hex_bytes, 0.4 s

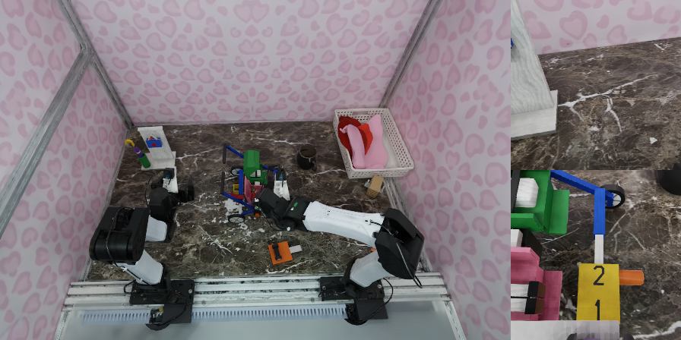R 81 853 444, 1 71 70, 100 -3 2, 28. L -290 880 548, 2 24 97, 100 6 -4, 95. Camera 986, 0 83 55, 100 0 0

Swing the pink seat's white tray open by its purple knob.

7FD8017157F78007F5B45800800800800800800012
